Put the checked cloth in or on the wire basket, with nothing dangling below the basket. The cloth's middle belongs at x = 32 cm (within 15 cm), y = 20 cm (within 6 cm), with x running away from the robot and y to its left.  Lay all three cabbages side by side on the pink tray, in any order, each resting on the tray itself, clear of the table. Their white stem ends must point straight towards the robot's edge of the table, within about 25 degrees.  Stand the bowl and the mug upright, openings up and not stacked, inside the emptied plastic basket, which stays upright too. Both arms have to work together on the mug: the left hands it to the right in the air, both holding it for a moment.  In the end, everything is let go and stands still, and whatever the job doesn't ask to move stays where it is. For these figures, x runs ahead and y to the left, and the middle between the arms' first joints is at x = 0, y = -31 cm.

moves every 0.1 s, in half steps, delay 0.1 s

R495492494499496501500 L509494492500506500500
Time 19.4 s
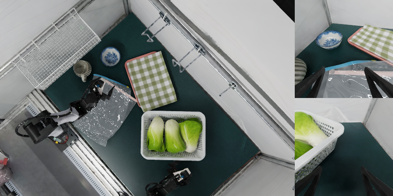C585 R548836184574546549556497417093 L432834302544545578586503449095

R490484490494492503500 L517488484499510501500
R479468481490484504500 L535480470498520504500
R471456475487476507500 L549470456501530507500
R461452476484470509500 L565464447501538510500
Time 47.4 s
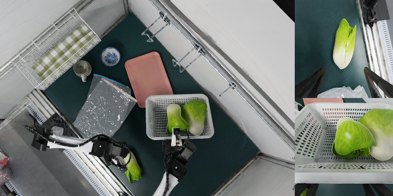C585 R528814223497588547600501505088 L460820197527588460417500444093

hold
R502502496503500500500 L506510497501504501500
R502504493 L513518493501510501500
R502510490507500502500 L522538485500520500500
R503518483510500502500 L528552480501528499500
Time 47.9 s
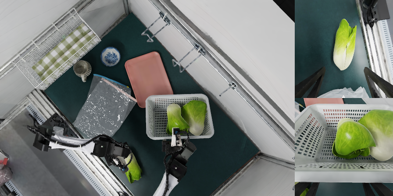C585 R527813223497588548600501505088 L461822196525588460416499446093

R505528479513500502500 L529560473500526497500
R508532479517500501500 L531562466500522494500
R509534483521500499500 L527558461499514493500
R513532485524500499500 L524556458497508491500
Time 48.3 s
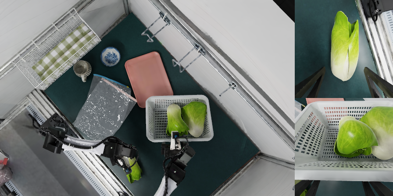C585 R526817219495585552600503505088 L465833193518589458411497455093

R514530489527498497500 L519548465499504493500
R516528491528498495500 L514548474
R516528493528498495500 L505536485
R517528495531498495500 L500526494
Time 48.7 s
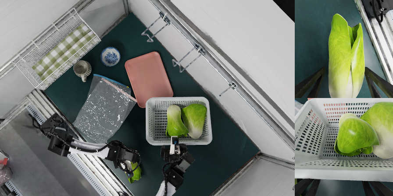C585 R526823215494580559600504504088 L469839187520588456409500459093

R519526496530498494500 L494518500
R517524498530498494500 L494516500
R517520501529498492500 L493516501500496503460
R517516501530500491500 L493516501500496503460
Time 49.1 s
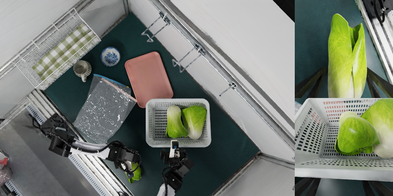C585 R526829213492574567600506505088 L469839187520588456409500459085

R517512501529500492500 L498514504503496500460
R517510501526500492500 L498510504503498500460
R516504502524500494500 L498488504503498500460
R514506500521500494500 L498468504503498500460
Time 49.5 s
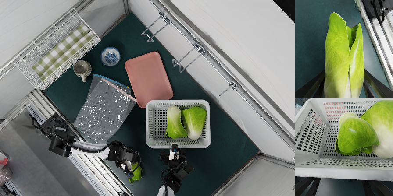C585 R526833212493567574600505506088 L468840186520587455409499459073

R513508499517500495500 L498438510501496499490
R513512496514502495500 L498410516501492499490
R513512496511502498500 L501396516500492494490
R514514492509504497500 L501384530498486489490
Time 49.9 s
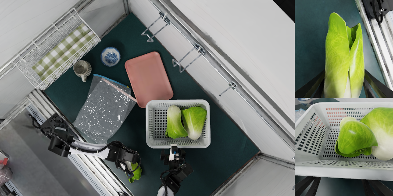C585 R526833212493561579600503507088 L467837187518588457410498457073

R513516488507504499500 L500382541493482484490
R513520485507504499500 L498384554493476484490
R513518485504504499500 L500408547493478487490
R511518476 L497420552493476487490
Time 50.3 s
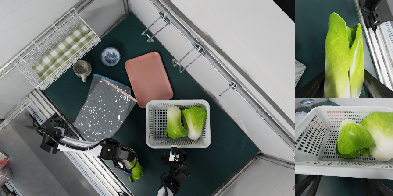C585 R527832212493558581600502508088 L468823192528586457414502449073

R510518466 L493426559492474488490
R510518461 L491424569493470487490
R507514449 L498418576492466483490
R505512444 L499420578492466483490
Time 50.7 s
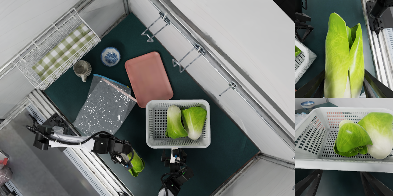C585 R528832210494556582600501507088 L468815201538583459422504437073

R502516441494502503500 L501430574492468483490
R499518443493502504500 L508436578493466484490
R495520447491502505500 L510438581495466483490
R493520449490502507500 L514438585495466483490
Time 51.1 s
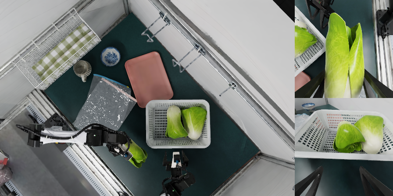C585 R530829205495555583600499506088 L468808213548580464435505424073

R494516453487502507500 L516440590498466483490
R496512457486504508500 L518444590498466483490
R497508462486504508500 L520442591498468483490
R501506469489504505500 L518442568501476483490
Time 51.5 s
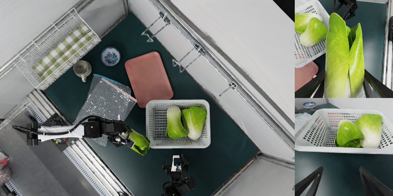C585 R529827200495557582600501506088 L470806227556578472450504413073

R505496473489504505500 L522440570501476483490
R506490475486506505500 L527438576502476482490
R509484475483506505500 L533438593502470482490
R509490475484506504500 L530448579502476484490
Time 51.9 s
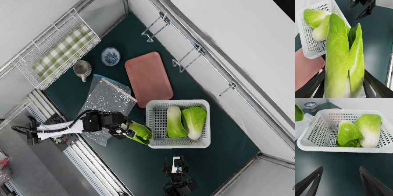C585 R529823199494559581600502506088 L471803238561577479463504407073

R509494478481506504500 L529458577502476487490
R511496479477508505500 L529460580500474489490
R512488483476508504500 L530458596500470486490
R512496483477508502500 L527456581502474484490
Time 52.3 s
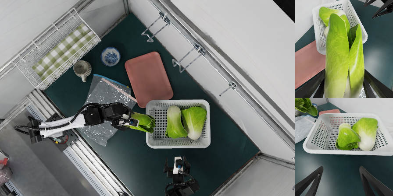C585 R531817199494561579600502506088 L474802249564576487476503403073

R507502490476506504500 L527458581502474487490
R503506497474504505500 L530460584502474487490
R507500504473504503500 L534460597502470487490
R508514500474504505500 L524464581503474489490
